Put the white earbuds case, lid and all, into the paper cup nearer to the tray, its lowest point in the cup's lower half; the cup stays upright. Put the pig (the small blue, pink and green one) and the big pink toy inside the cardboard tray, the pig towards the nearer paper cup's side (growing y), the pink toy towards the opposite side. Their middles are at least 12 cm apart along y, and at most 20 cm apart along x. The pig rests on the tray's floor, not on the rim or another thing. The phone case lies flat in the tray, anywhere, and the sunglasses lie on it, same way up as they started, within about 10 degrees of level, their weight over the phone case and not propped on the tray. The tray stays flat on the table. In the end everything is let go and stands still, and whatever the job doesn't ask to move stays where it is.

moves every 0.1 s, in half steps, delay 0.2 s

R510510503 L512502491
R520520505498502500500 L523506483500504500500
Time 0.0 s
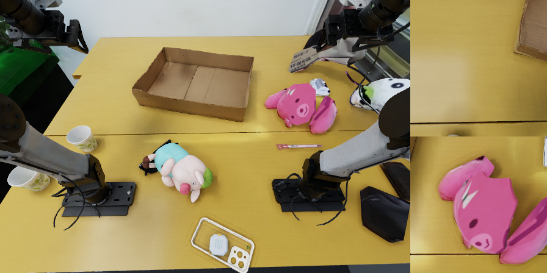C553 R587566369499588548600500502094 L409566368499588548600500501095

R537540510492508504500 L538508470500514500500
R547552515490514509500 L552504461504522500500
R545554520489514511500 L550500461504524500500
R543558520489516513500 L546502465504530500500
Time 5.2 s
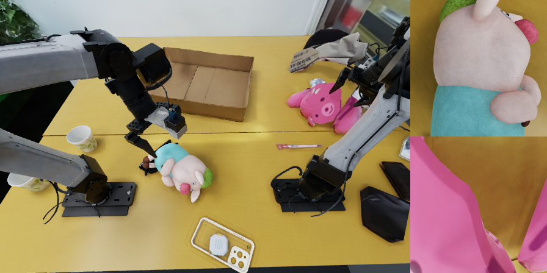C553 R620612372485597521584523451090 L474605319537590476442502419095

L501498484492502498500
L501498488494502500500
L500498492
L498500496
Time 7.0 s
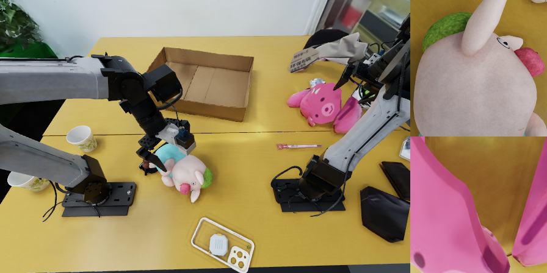C553 R622607372489597523584521450090 L480615313539588472440501420095

R562426507518514469500 L526548499506494500500
R575432508520516467500 L524540501506494500500
R573440512520514469500 L516534501504494500500
R581444514520514467500 L510530501504496502500
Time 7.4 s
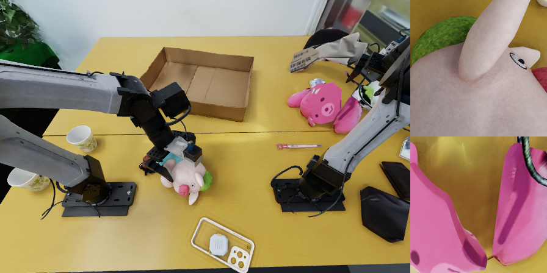C553 R629598371501596529583515446090 L484623310538588471441499419095

R587444517522512465500 L506526504504496502500
R583448517520510469500 L504522504
R571454516517506475500 L502518506506498502500
R547460517513502481500 L500516506506498502500
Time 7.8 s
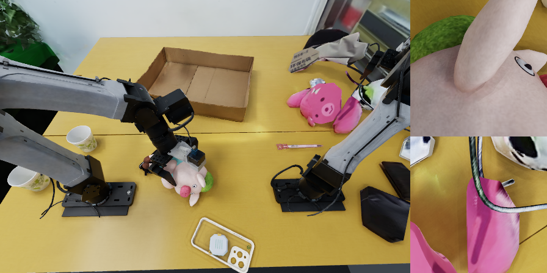C553 R639595371513593534580510441090 L485627309538588471442498419095

R531470518509498485500 L500516506506498502500
R523480519507498488500 L498514506506498502500
R521482517505498490500 L498514506506498502500
R519482517505498490500 L498512508506498502465
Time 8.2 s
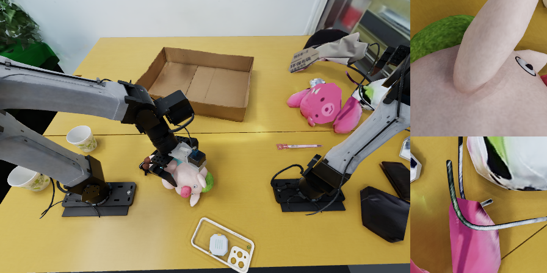C553 R644592371519591537579508439090 L485627309538588471442498418095

R519482517505498490500 L501510510506498502465
R517486513506498492500 L501506510504500502472
R511492509504500494500 L500504508504500502475
R506496506 L500504508504500502476
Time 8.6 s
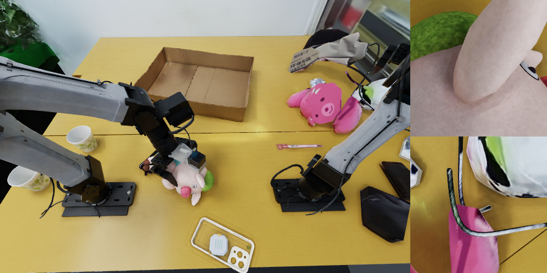C553 R645591372520590538580508440090 L485628308538588471443498418085

R502498502 L500502506504500502476
L500502506
L500502508
L500492508
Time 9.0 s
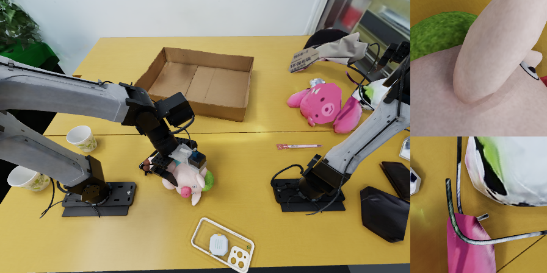C553 R647590373522589540580506440090 L485628308538588471443498418085

L500482506
L501454510
L499426512
L498408528
L498400536
L494414532494502496490
L488430537492500498490
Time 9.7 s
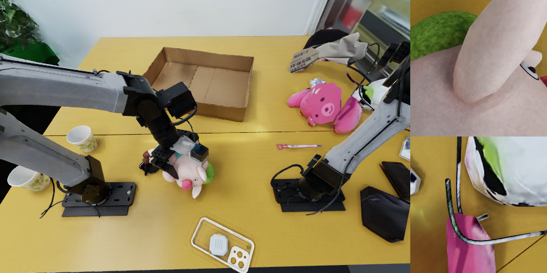C553 R647590373523589540580506440090 L486621313536590476444500417085

L486444539490498501490
L489442553490494499490
L496448532490498495490
L498452534492496492490
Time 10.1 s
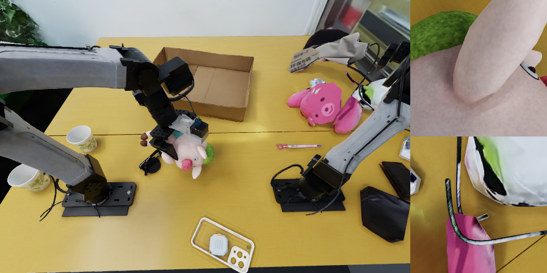C553 R647590373523589540580506440090 L485613324536591479448501415085

L498454540490494493490
L499450560489488491490
L505452548491490490490
L502452544491490488490
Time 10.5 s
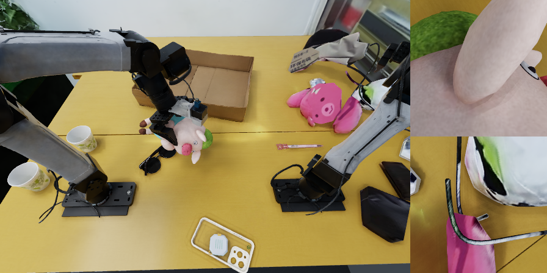C553 R647590373523589540580506440090 L484610332536591480452500412085

L501454546491490488490
L499452562491486488490
L503456548491488488490
L502458544491490488490
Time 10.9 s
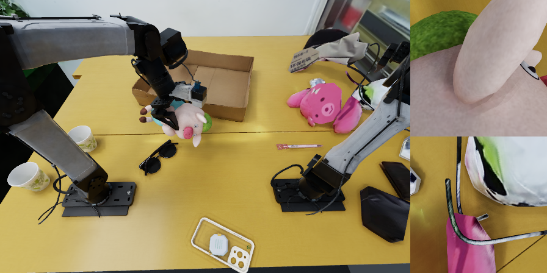C553 R647590373523589540580506440090 L483607346538591485461501408085

L499458546489488489490
L495456562491486488490
L498460544491490488490
L498462540491490486490
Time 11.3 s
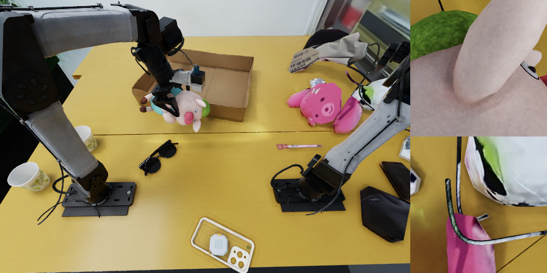C553 R647590373523589540580506440090 L482605358539591488470501405085

L494462542491488488490
L491460559493484486490
L488462569493482486490
L486464567493482486490
